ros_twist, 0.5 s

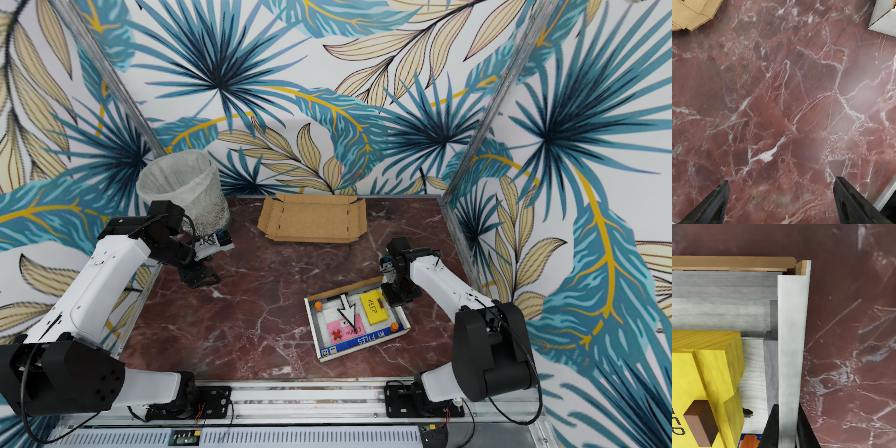R 248 -261 53, -1 -1 -100, 28 -96 1, 9. L 290 267 183, 17 -29 -94, -86 -51 0, 75. Camera -38 -64 798, 62 -1 -78, -1 -100 1

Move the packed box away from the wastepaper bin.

right_twist: {linear: {x: 0.068, y: -0.114, z: 0.001}, angular: {x: -0.01, y: 0.00, z: 0.11}}
right_gripper: {position: 0.000}
left_twist: {linear: {x: 0.000, y: 0.000, z: 0.000}, angular: {x: 0.00, y: 0.00, z: 0.00}}
left_gripper: {position: 0.075}
